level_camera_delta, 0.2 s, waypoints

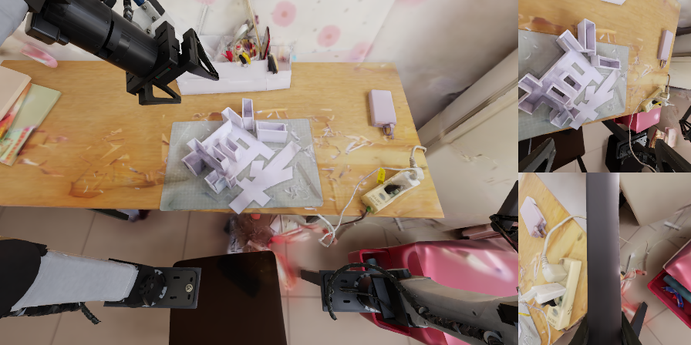R 500 438 75, 5 76 64, 64 47 -61, 25. L -120 274 288, 49 83 25, 85 -52 5, 92. Camera 1291, -1 92 40, 100 1 0

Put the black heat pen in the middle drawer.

R483531442486481495475 L442496471506501523501
